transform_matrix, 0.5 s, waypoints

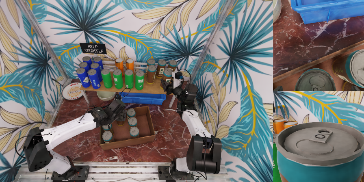R 454 -252 331, 87 50 2, 50 -87 2, 56. L 310 39 177, 63 -16 -76, -22 -97 2, 75. Camera -98 -59 896, 63 -2 -78, 0 -100 2
right matrix: -0.031 0.498 0.867 0.454 0.005 -0.867 0.498 -0.252 1.000 0.020 0.025 0.331; gripper: 0.056
left matrix: 0.746 -0.225 0.627 0.310 -0.162 -0.974 -0.157 0.039 0.646 0.016 -0.763 0.177; gripper: 0.075

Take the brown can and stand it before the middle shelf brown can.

right matrix: 0.027 0.407 0.913 0.546 0.000 -0.913 0.407 -0.252 1.000 -0.011 -0.025 0.291; gripper: 0.044
left matrix: 0.728 -0.187 0.660 0.315 -0.144 -0.982 -0.119 0.042 0.670 -0.008 -0.742 0.171
